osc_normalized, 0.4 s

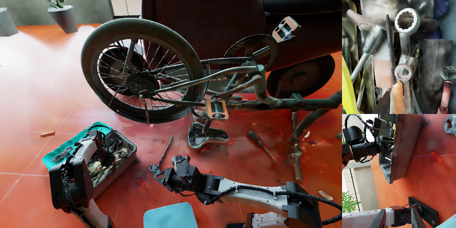R 184 91 208, 33 83 -44, -14 -42 -90, 32. L 343 370 67, 13 -14 -98, -63 -77 2, 29. Camera -79 33 887, 69 -1 -72, -4 -100 -2

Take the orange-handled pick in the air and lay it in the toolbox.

[0.000, 0.000, 0.000, 0.000, 0.000, 0.000, 0.33, -0.003, 0.000, 0.001, 0.004, 0.006, -0.002, 0.37]
